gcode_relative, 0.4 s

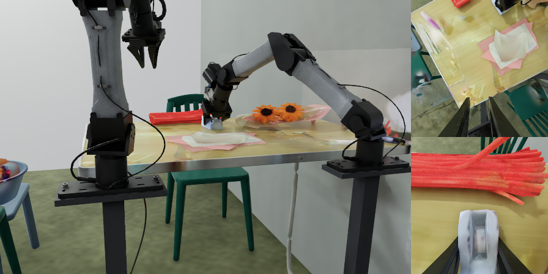R 593 -86 21, 63 5 -78, 9 -100 1, 52. L 300 191 245, 35 -18 -92, -46 -89 0, 32. Camera -709 325 262, 94 -28 -22, -28 -96 1

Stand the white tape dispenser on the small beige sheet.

T1 G91 G1 X1.1 Y-0.9 Z0.4 A-0.2 B-0.4 C-0.1 S11.7
T2 G91 G1 X0.0 Y0.0 Z0.0 A0.0 B0.0 C0.0 S32.3
